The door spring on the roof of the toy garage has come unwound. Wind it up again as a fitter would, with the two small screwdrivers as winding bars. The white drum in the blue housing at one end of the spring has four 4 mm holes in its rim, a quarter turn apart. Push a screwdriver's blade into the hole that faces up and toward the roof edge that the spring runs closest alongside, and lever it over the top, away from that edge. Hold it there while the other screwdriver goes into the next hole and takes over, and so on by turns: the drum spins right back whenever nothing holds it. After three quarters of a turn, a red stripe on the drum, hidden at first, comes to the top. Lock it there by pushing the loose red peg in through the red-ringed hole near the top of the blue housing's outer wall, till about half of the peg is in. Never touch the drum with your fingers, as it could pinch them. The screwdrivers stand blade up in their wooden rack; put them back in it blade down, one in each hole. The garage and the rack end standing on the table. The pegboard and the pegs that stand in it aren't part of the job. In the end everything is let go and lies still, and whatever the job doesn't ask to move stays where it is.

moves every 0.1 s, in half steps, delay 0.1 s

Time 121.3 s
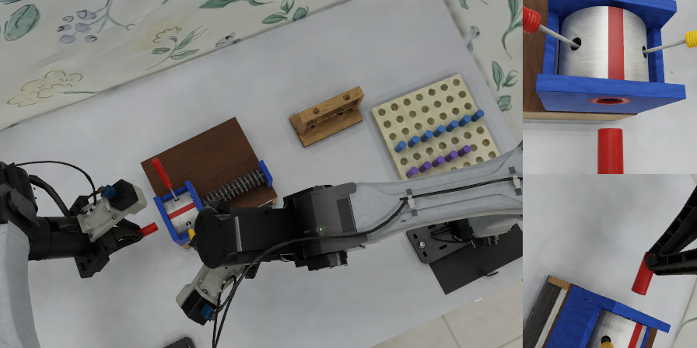C576 R477681270434575505434440545006 L454694273565575513545476414012

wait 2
L504500502
L507498503499500497490
L510498506
L510500506498500495490
L510502506
L510502506
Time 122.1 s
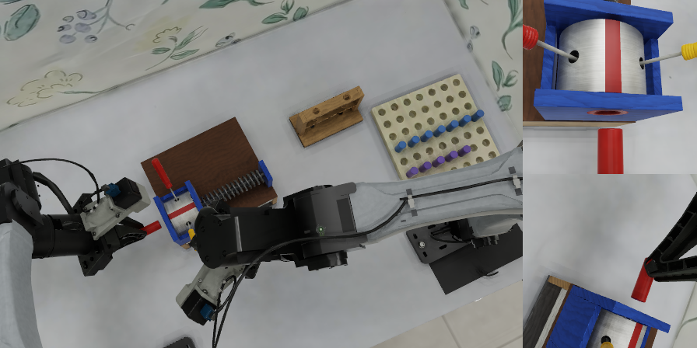C576 R477681270434575505434440545006 L456693273566574513544476413012

L507504505
L504504502
L501504503
L501504503
L501504503
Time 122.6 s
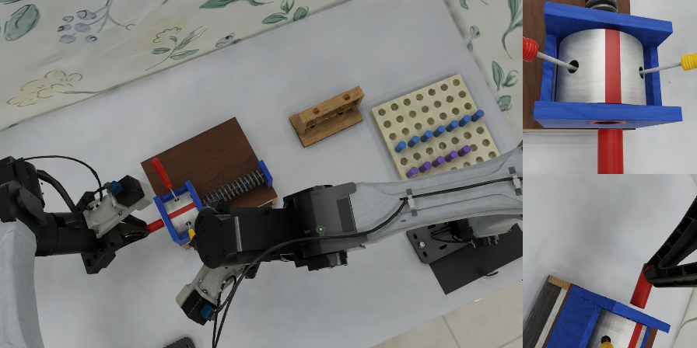C576 R477681270434575505434440545006 L457693274566574513544476413012

L499506502
L500506500
L500504500
L500504500
L500504500
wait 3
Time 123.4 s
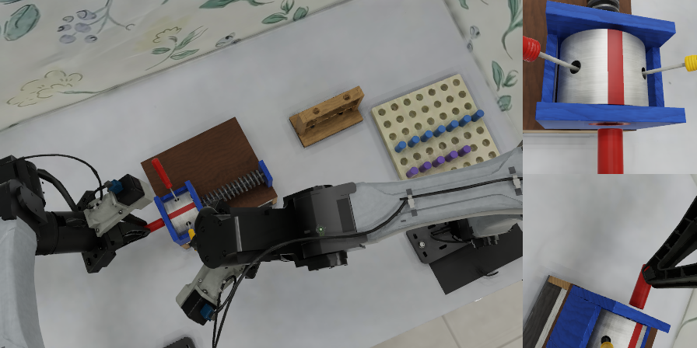C576 R477681270434575505434440545006 L457693274567573513544475414012

hold
L504500502499500497490
L509500504
L513500505497500497490
L514500508
L511500505
L507498503
hold
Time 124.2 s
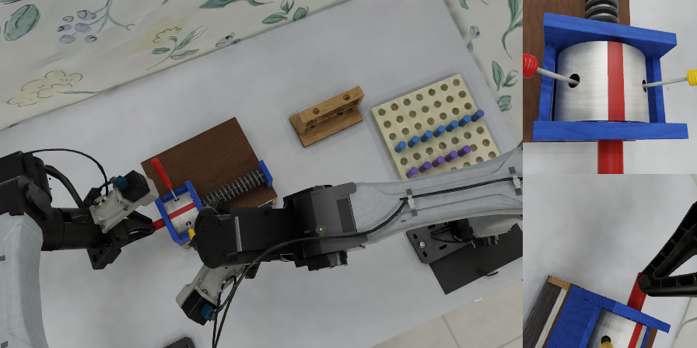C576 R477681270434575505434440545006 L459693275568573511543473414012

hold
hold
L506500502
L509500504498500499490
L511500505
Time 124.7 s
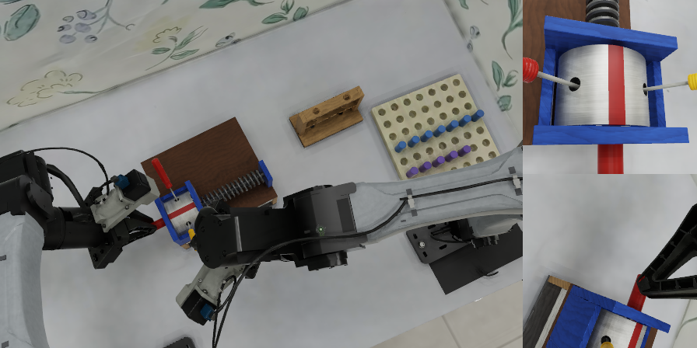C576 R477681270434575505434440545006 L460693276568572511543473414012

L511500505
L512500507
L513500505497500501490
L507498503
hold
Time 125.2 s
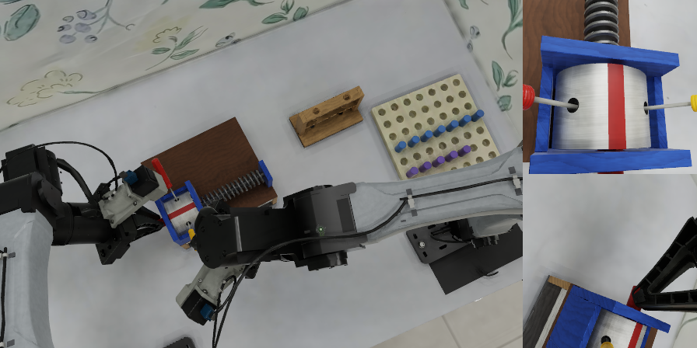C576 R477681270434575505434440545006 L462693277568573511543472414012

hold
hold
hold
R501502498507500503495
R502506494513500505495
R505512493520502510495
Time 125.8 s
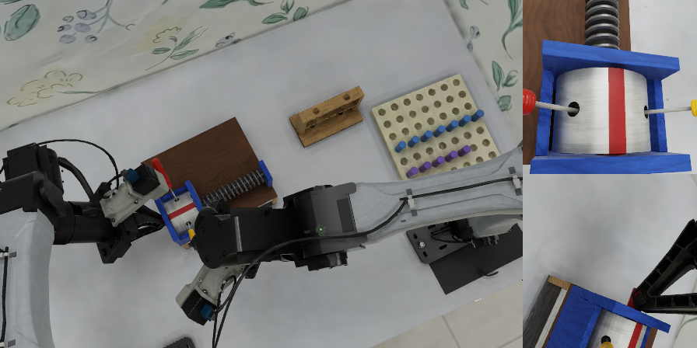C576 R477681270434575507435439544006 L462693277568573511543472414012

R506514492525500513495
R508516490527500513495
R508516490528498511495
R508514492526498511495
R509512495524498510495
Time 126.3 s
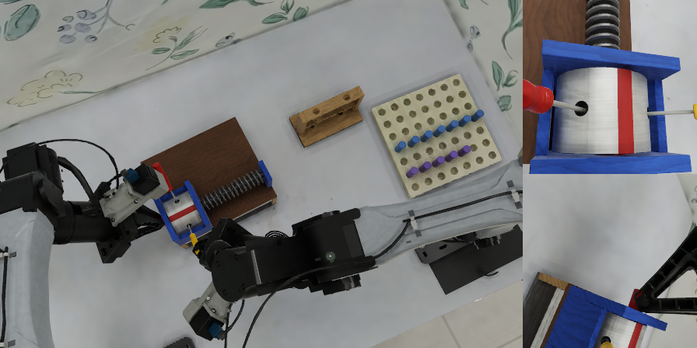C576 R478684268428568518441428536006 L462693277567573511543472414012

R507506499517498505495
R506502500510496502495
R504500500506496500495
R504500502506498500495
R510494491506498500495
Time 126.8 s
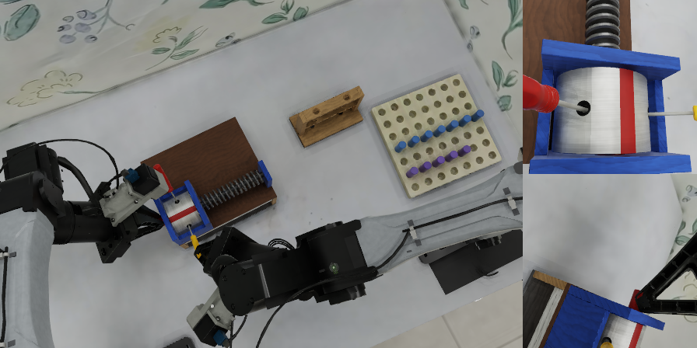C576 R478685267427564522443424531006 L462693277567573510543472414012

R514486482506498502495
R519478475
R522470468
R523464466
R521460465495498507495
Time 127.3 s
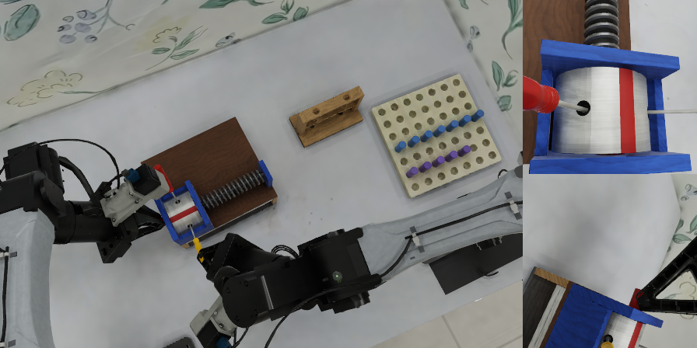C576 R480685265427564525442423528006 L462693277567573510543472414012

R521458465492498508495
R521456465491496507495
R517460470491496507495
R512464477491498507495
R504464480489498511495
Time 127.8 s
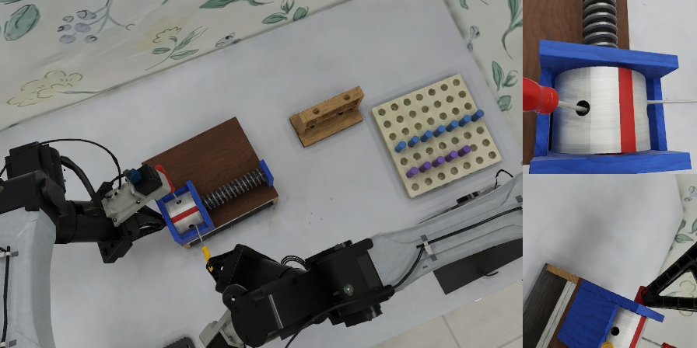C576 R483684262428565526441424526006 L463693277567573510543472414012

R502462479489496511495
R502464479492494510495
R502464479492494510495
R501466481492494510495
R500474485493496506495
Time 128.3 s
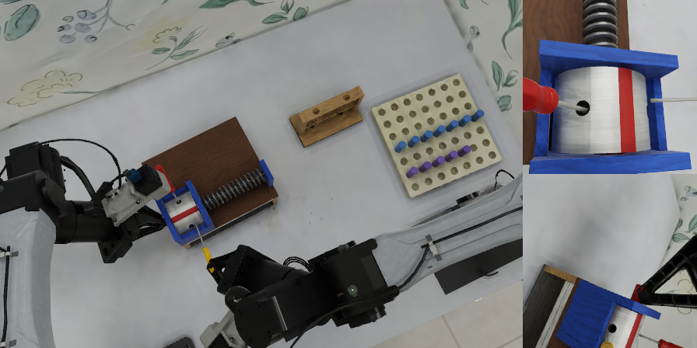C576 R484681261426563525443423528006 L463693277567573510543472414012

R498486488494496504495
R495492491
R496492494
R495492496
R496492498
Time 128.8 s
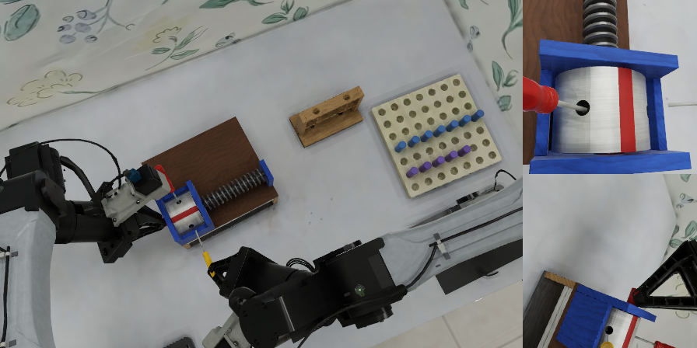C576 R484680260426563523443423529006 L463693277567573510543472414012

R496492498
R498496499
R498496499
hold
hold
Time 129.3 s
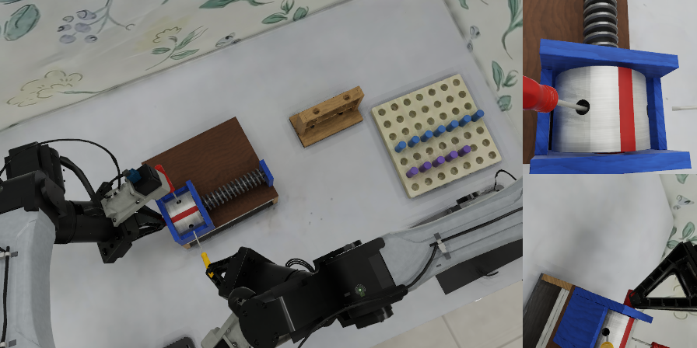C576 R483679260425562522444422529006 L463693277568573510543472414012

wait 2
R508490501 L500502500498500499522
R516478502498500499495 L500502500498500499522
R534462527492500499495 L500502500500500500516
R546450551484500496495
R562454586475502487495 L492498494
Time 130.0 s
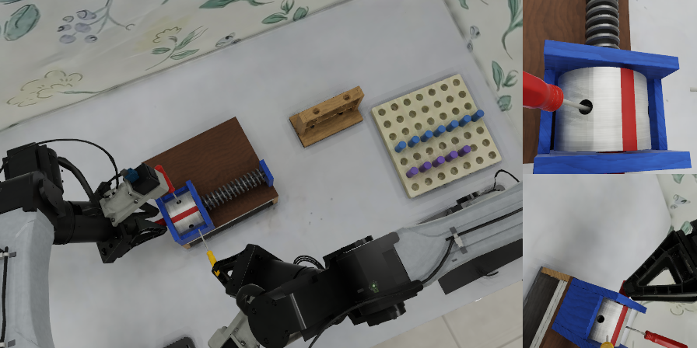C576 R488673262425563519443424531006 L462693277568572511543472414033

R567468614467504480495 L480494490
R572486619461508475495 L465488485
R573498610454506470495 L455484488503504503500
R576508603451508471495 L452484491504504506500
R576510599452510476495 L453488493503504508500
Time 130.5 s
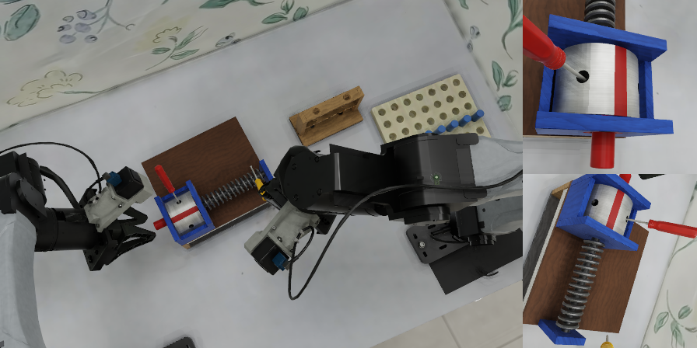C576 R505667292440579513439445557006 L457690274570571511546467417033

R580510594455512483495 L467482506491494511500
R580508594459512489495 L482476518479482515500
R582510595459510494495 L496466531467466521500
R582512595460510497495 L505460539458454524500
R574518593455508499495 L513450547453444524500
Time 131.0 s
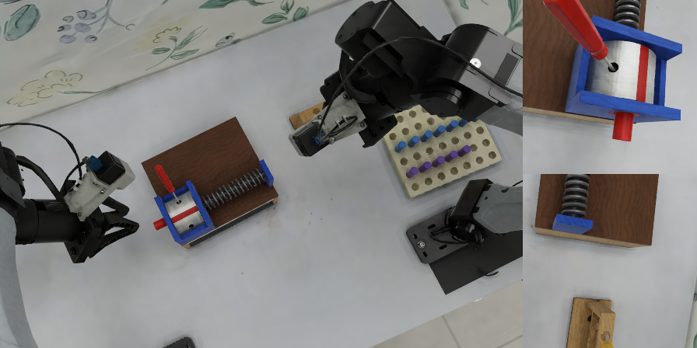C576 R526667317450587502450470581006 L454684279563577512558464427033

R566528592448508500495 L515446552453436526500
R548532578448506506495 L520452551449430524505
R533530566453506513495 L520460551445424523505
R514530540466500514495 L515472543451424523500
R504536521478498512495 L511482537459428526500
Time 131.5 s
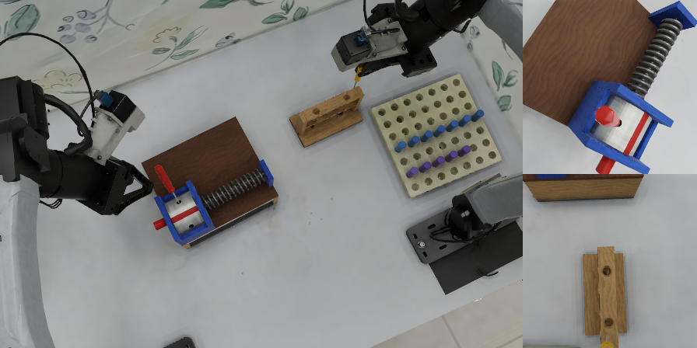C576 R539672334449585483461495592006 L461672291548587510583458465037

R498538506484496508495 L509506521468442526500
R499544497485496505495 L507526514476456522500
R502546494484498502495 L505544509482472517500
R505540493483498499495 L505556504488484512500
R505534493484500498495 L505558498489492511500
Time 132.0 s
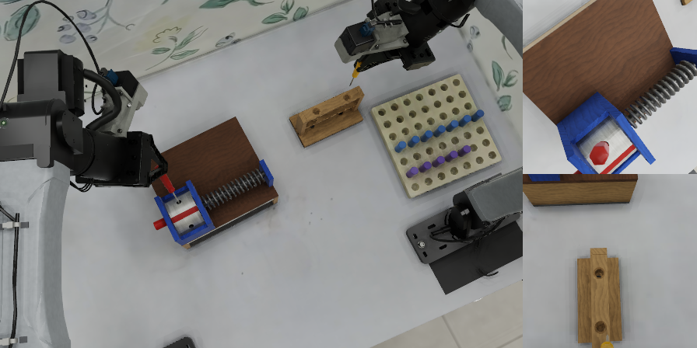C576 R538674335446582482460494591006 L465675295539592509592462492037

R504532495484500498495 L506548496492496510500
R504532495484500498495 L504530495494498508500
R504532495484500498495 L500518494496498509500
R504528495486500498495 L498512495499500508500
R502516494491500501495 L495510496499500508500
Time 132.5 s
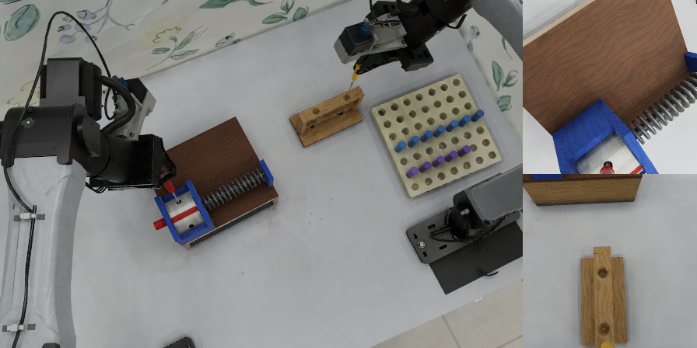C576 R538677335447582478460499591006 L466680294538592507592462495037

R502506496 L495510496499502508500
L495508496499502508500
L497506497499502508500
L497504497
hold
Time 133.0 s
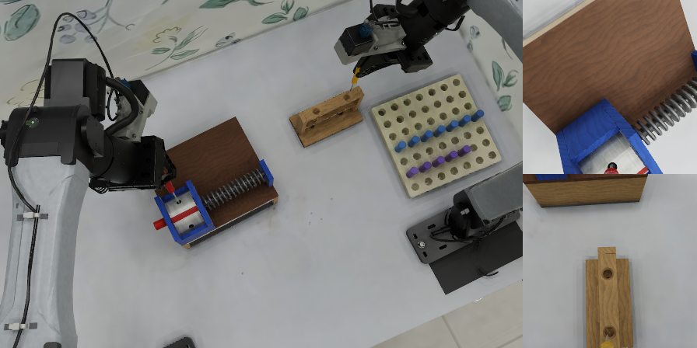C576 R538678335446581476459500591006 L466681294535593506594465495037

hold
hold
hold
hold
R499506502
R498514504
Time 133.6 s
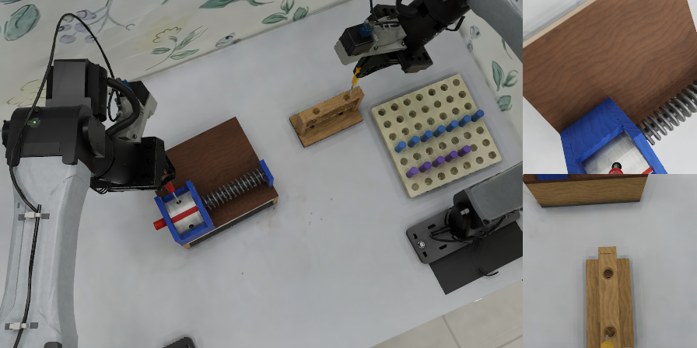C576 R539678335447581476460501591006 L465681294534594506594466495037

R498518504501498498495
R498520506
R498522506
R498522504
R499520502501496498495
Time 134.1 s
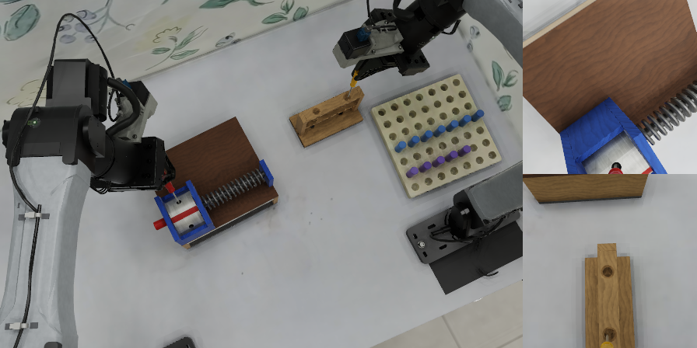C576 R538682335447581476459501591006 L465681294534594506594466495037

R499520502
R499520502
R499520502
R499514502
R499508502
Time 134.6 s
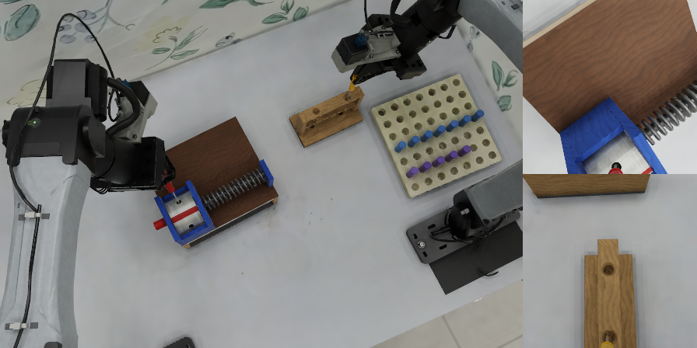C576 R538685335447581475458501591006 L465681294534594506594466495037

R499506502
R498504504
R499504502
hold
hold
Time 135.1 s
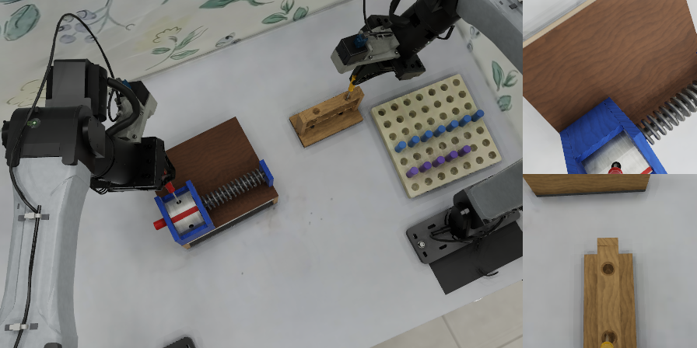C576 R538685335447581475458501591006 L465681294534594506594466495037

hold
hold
hold
R499506502
R498514504
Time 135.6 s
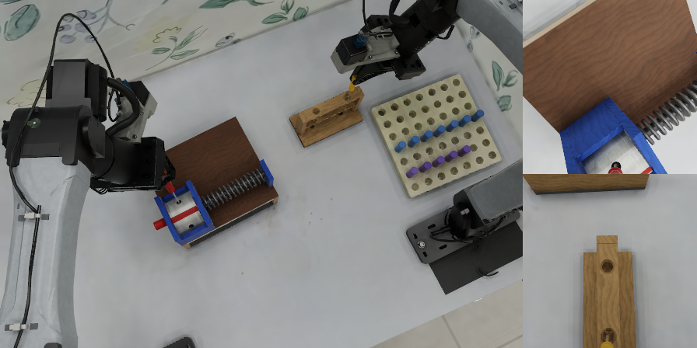C576 R538686336447581476458500591006 L465681294534594506594466495037

R499524502499498502495
R501532498
R500532496
R500530496498496499495
R500526496
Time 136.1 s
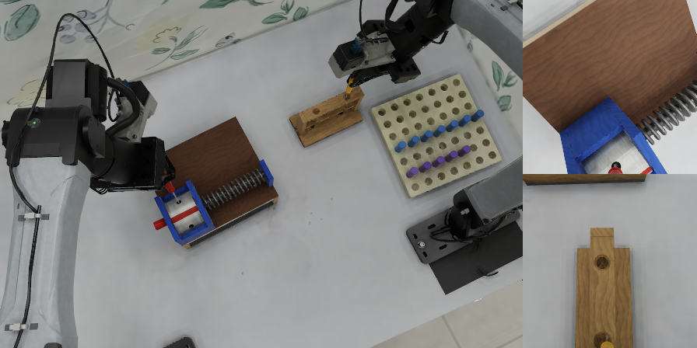C576 R538691336447581475457499590006 L465681294534594506594466495037

R500524496
R502524496
R502524496
R502516496
R502516496498498499495
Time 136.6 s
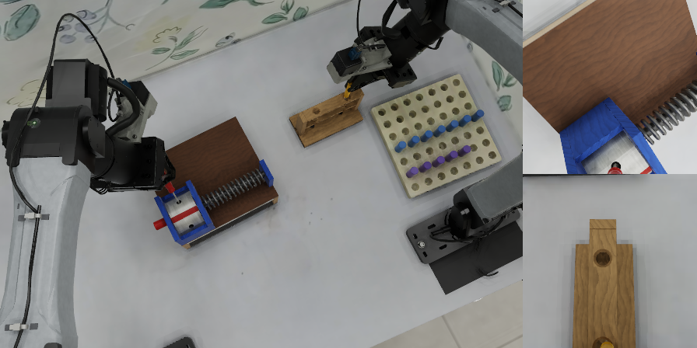C576 R538695336447581475456499590006 L465681294534594506594466495037

R501520498
R501520498
R501518498
R501518498
R502514496
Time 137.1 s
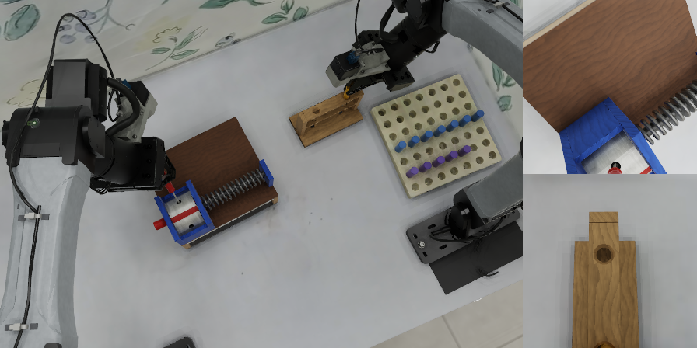C576 R538699336448581475456500590006 L465681294534594506594466495037

R502508496
R502504496
hold
hold
R501502498498498499521 L500500500500500500463
R501500498498498499521 L500500500500500500463
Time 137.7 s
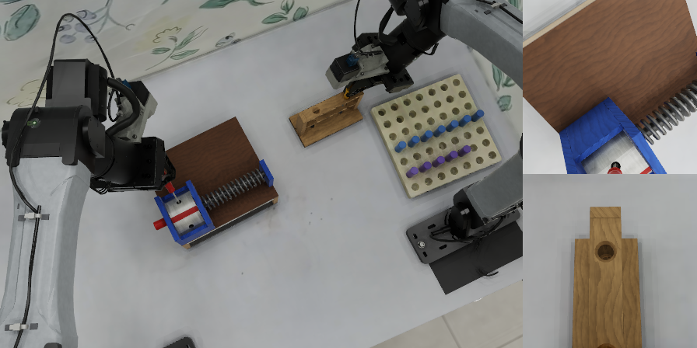C576 R538700336448581474455500589011 L465681294534594506594466495014

R500500500500498500514 L500500500500500500487
L497502501500498500495
L497502501500500500495
L497502501499500502495
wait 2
R499484502
R499472502
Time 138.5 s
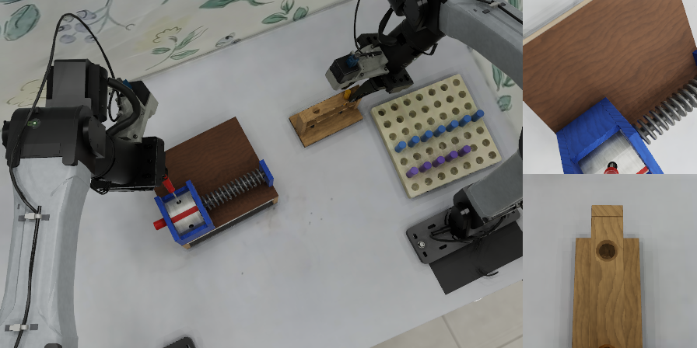C576 R538700336448581473455501589025 L466681294535593506594465495007

R498450504
R496434509
R503432536501512509505 L493492506
R509436562496522514505 L490482513
R507452557494522515500 L491480516
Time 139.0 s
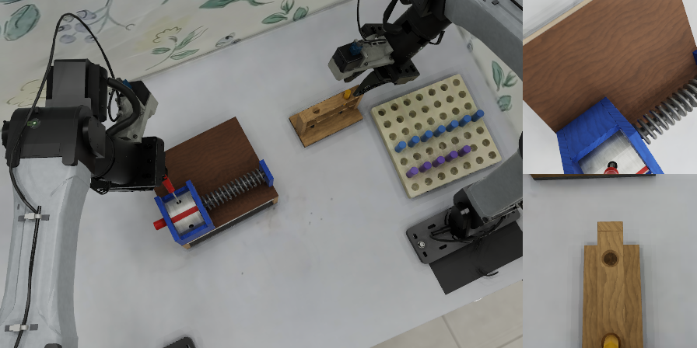C576 R540690339447580473459503591029 L466679294534594507594466495007

R507470561489522515500 L493484517500500500495
R509478562486524514500 L493488517
R510478569488524514500 L493486517
R507480551490520513500 L492490514
R502482542490516513507 L492490514502500496495
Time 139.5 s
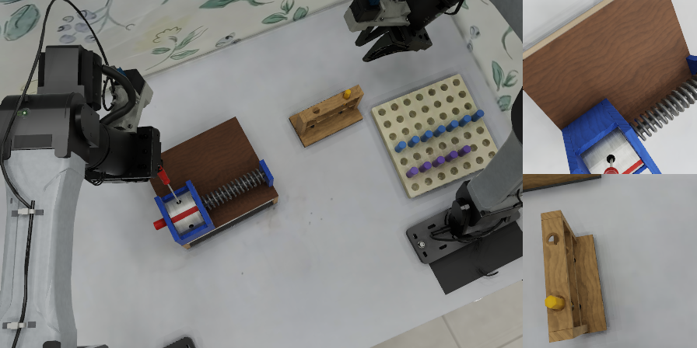C576 R543688351439575476471506596029 L465675296533594507594467495007

R502482538491516511507 L492494514
R502484538491516511500 L494494515
R502486531492514510500 L495496513
R502486527492512508500 L496496514501500498495
R500488522495510507500 L495498511
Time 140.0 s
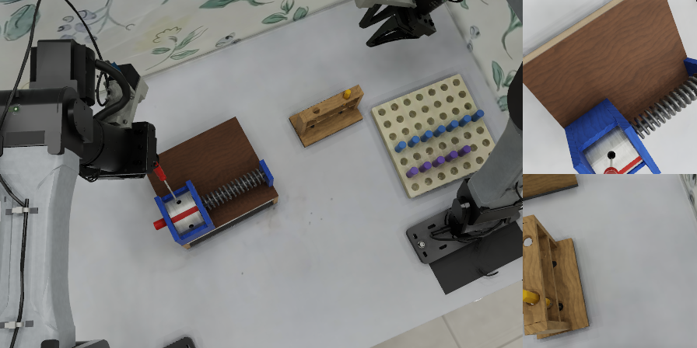C576 R544687357434572478477509597036 L464673297533594509594467495007

R501488520495510507500 L495496511
R502488520495510507500 L495494513
R503488525494510508500 L492492514
R502488522493510506500 L492496514501500498495
R498488514495508507500 L493500512
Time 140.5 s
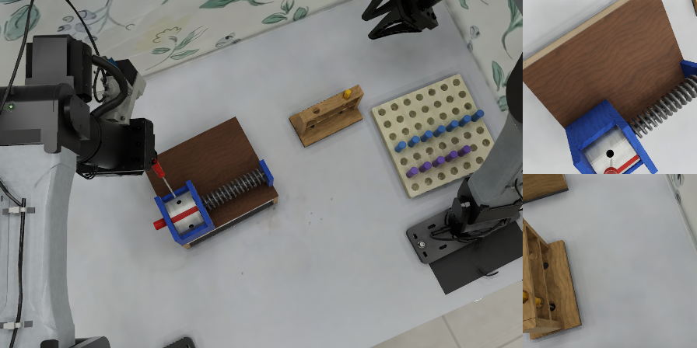C576 R545686360432570479481511598036 L463671298533594510594467495007

R496488509496506505500 L496502509
R497490507496506505500 L496502509
R499490508497506503500 L496502509
R499490508497506503500 L497502507
R498492506 L498502504
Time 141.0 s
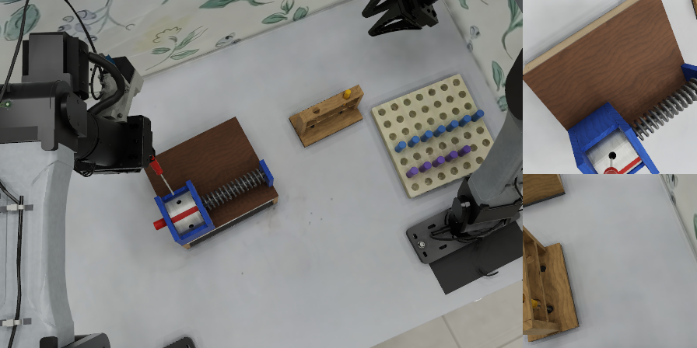C576 R545686361431569479482511598036 L463671299533594510594467495007

R498496504
hold
hold
hold
hold
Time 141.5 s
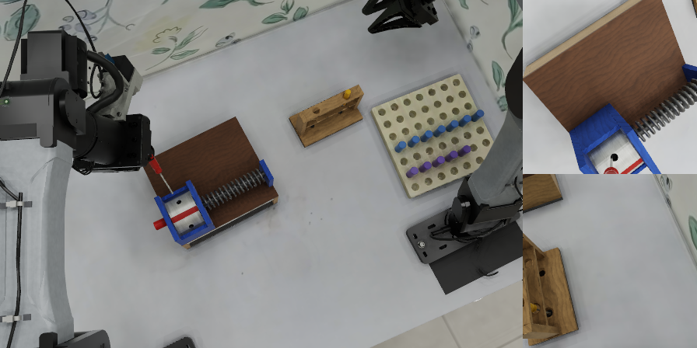C576 R545685362430568480484512598036 L463672299534594510594467495007

hold
hold
L504490510503500499495
L507482520506502500495
L536476539514506504495
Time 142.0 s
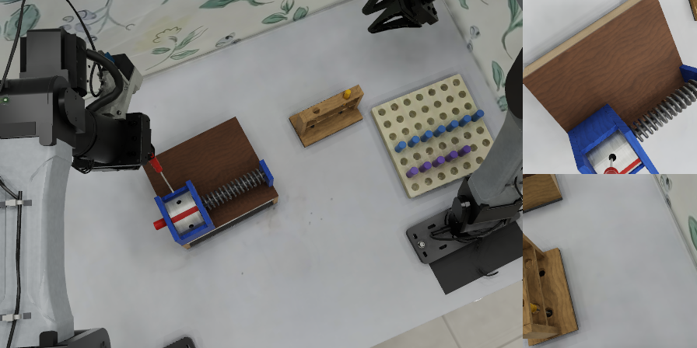C576 R545685362430568480484512598036 L463670301534593511594466494007

L567474547519510506495
L606480559525514513495
L624488562525512519495
L631502561524508521495
L629512560523504523495
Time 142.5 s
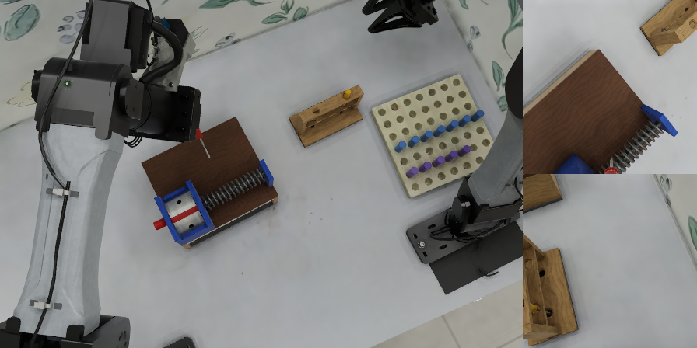C576 R545685362430568480484512598036 L481666311533592522593473476007

L625518558524500521495
L625518558525500517495
L622518555528498516495
L619518553532498517495
L600520546532496517495
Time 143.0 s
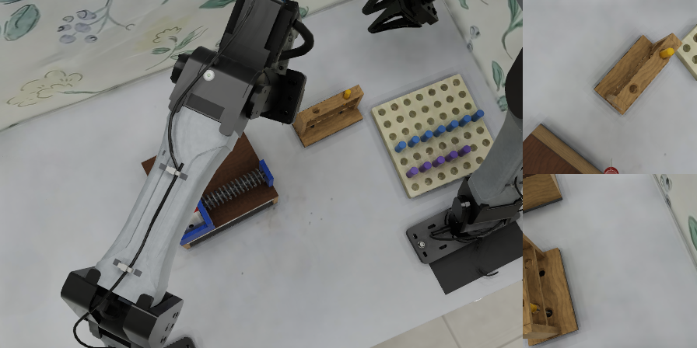C576 R545685362430568480484512598036 L515670324528589537592487462007

L583520541529494519495
L544526529522492515495
L521528524516490513495
L500532511509490510495
L493542501502490510495
